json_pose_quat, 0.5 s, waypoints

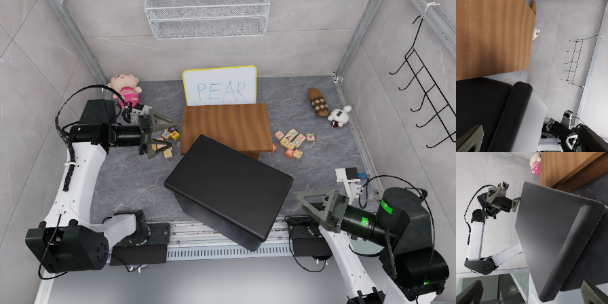R -7 -180 318, 52 80 -31, 4 -38 -92, 93. L 221 160 289, 25 -90 -37, 14 -34 93, 93. Camera -184 4 874, 50 -1 -87, -4 -100 -1
{"right": {"position": [-0.007, -0.180, 0.318], "rotation": [0.540, -0.797, 0.134, -0.233], "gripper": 0.093}, "left": {"position": [0.221, 0.160, 0.289], "rotation": [0.558, 0.817, 0.129, 0.064], "gripper": 0.093}}

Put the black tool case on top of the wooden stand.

{"right": {"position": [-0.013, -0.175, 0.272], "rotation": [0.535, -0.816, 0.157, -0.149]}, "left": {"position": [0.196, 0.156, 0.265], "rotation": [0.541, 0.832, 0.108, 0.055]}}
